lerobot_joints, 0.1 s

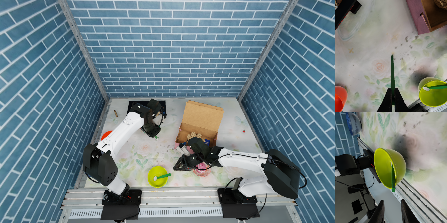R joints 52 80 37 -6 -39 53, 116 18 108, -19 78 -59, 14 -57 -81, 25. L joints -28 91 87 -74 1 14, 280 145 199, 16 -12 -98, -68 -73 -2, 5. Camera -135 77 889, 64 -2 -77, -1 -100 1
{"right_j1.pos": 52.3, "right_j2.pos": 79.7, "right_j3.pos": 36.6, "right_j4.pos": -6.3, "right_j5.pos": -39.1, "right_j6.pos": 53.1, "right_grip.pos": 27, "left_j1.pos": -28.3, "left_j2.pos": 91.1, "left_j3.pos": 86.8, "left_j4.pos": -74.0, "left_j5.pos": 1.4, "left_j6.pos": 14.0, "left_grip.pos": 6}

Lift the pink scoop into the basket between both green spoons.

{"right_j1.pos": 52.3, "right_j2.pos": 80.1, "right_j3.pos": 36.2, "right_j4.pos": -6.0, "right_j5.pos": -38.4, "right_j6.pos": 52.9, "right_grip.pos": 26, "left_j1.pos": -29.5, "left_j2.pos": 91.3, "left_j3.pos": 87.7, "left_j4.pos": -77.1, "left_j5.pos": 2.5, "left_j6.pos": 15.6, "left_grip.pos": 0}
